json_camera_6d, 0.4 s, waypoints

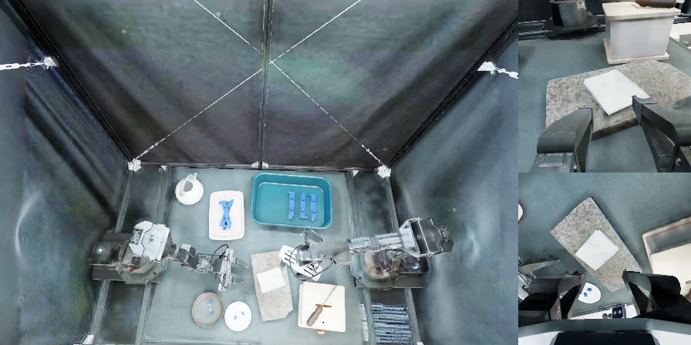R 106 350 1045, -25 51 82, 85 52 -7, 46. L -37 388 1133, 97 23 11, -16 88 -44, 34. Camera 1258, 2 -45 -89
{"right": {"position": [0.106, 0.350, 1.045], "rotation": [0.462, -0.684, 0.564, 0.852, 0.519, -0.068], "gripper": 0.046}, "left": {"position": [-0.037, 0.388, 1.133], "rotation": [0.196, -0.410, -0.891, -0.160, 0.883, -0.441], "gripper": 0.034}}

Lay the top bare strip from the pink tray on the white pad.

{"right": {"position": [0.192, 0.476, 0.979], "rotation": [0.619, -0.448, 0.645, 0.740, 0.607, -0.289], "gripper": 0.046}, "left": {"position": [-0.037, 0.388, 1.133], "rotation": [0.195, -0.410, -0.891, -0.159, 0.883, -0.441], "gripper": 0.034}}
